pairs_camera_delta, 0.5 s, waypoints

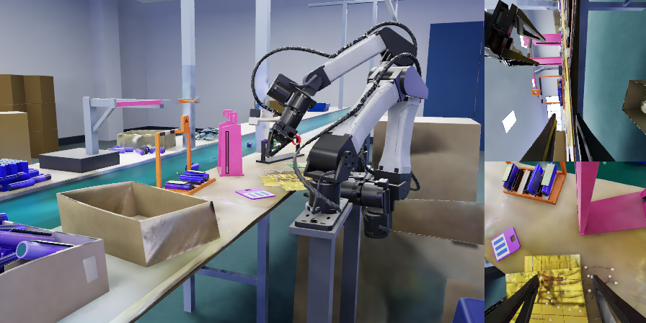R 81 -25 1192, -52 86 -5, -5 2 100, 74. L 169 69 1052, -83 -6 55, 3 99 14, 29. Camera 258, 0 -98 -18

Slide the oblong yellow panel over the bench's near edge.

R: position x=+0 y=+0 z=+0 rotation rx=+0.1 ry=-0.1 rz=+0.1 grip=-1 | L: position x=-7 y=+1 z=+5 rotation rx=+1.6 ry=-0.4 rz=+1.9
